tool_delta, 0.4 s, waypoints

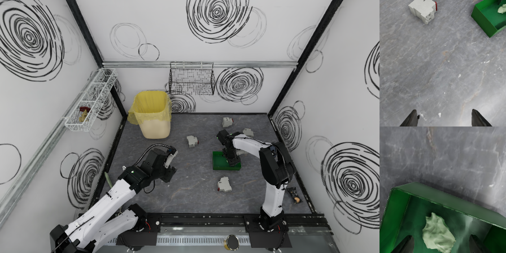R 255 860 458, 22 97 8, 32 0 -95, 54. L -93 712 339, 37 77 52, 82 -1 -57, 53. Camera 888, 0 76 65, 100 0 0

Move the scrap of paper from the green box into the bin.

R501497516502504499499 L500500500500500500501
